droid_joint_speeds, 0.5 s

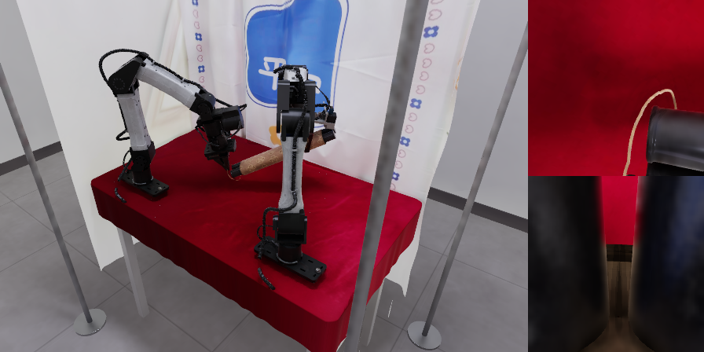R joints 34 107 101 -79 17 90, 331 -145 185, 23 -20 -95, -83 -56 -8, 64. L joints -54 86 54 -45 -5 -88, 187 80 83, 21 -12 -97, 54 -81 22, 2. Camera -669 -731 788, 67 51 -54, 61 -80 0

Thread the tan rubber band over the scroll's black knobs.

[0.00, 0.00, 0.00, 0.00, 0.00, 0.00, 0.76, 0.00, 0.12, 0.19, -0.08, 0.00, 0.00, 1.00]
